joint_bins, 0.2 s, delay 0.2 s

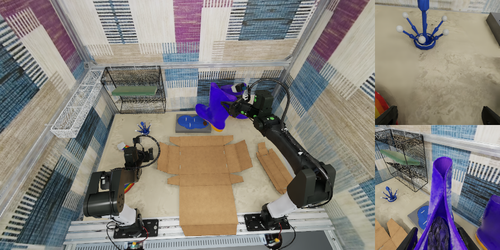R joints 9 90 83 -6 -30 -8, 471 -145 349, 75 62 -21, 64 -77 2, 43. L joints 4 90 25 36 8 -2, 390 311 59, 87 -7 -49, -3 -100 9, 93. Camera -104 67 878, 63 -2 -77, -4 -100 -1

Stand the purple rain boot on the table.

124 112 114 126 139 130 0 128 128 128 128 128 128 255
